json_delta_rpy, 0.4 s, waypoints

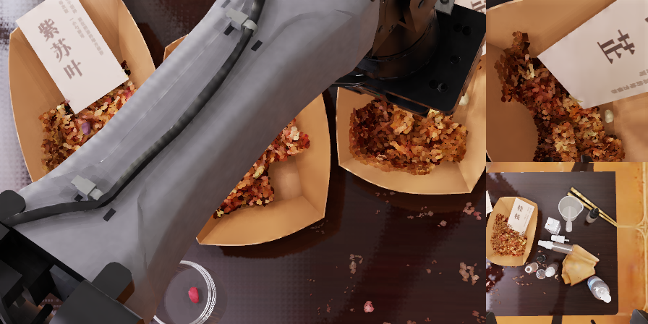R 273 -272 319, 47 1 -88, 1 -100 -1, 92. L 380 8 53, 2 -1 -100, -37 -93 0, 20. Camera 173 -61 752, 20 25 -95, 5 -97 -25

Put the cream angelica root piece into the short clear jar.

{"right": {"position": {"x": 0.0, "y": 0.0, "z": 0.2}}, "left": {"position": {"x": -6.4, "y": -15.0, "z": 2.1}, "rotation": {"roll": 0.6, "pitch": 1.5, "yaw": -34.0}, "grip": 0.18}}
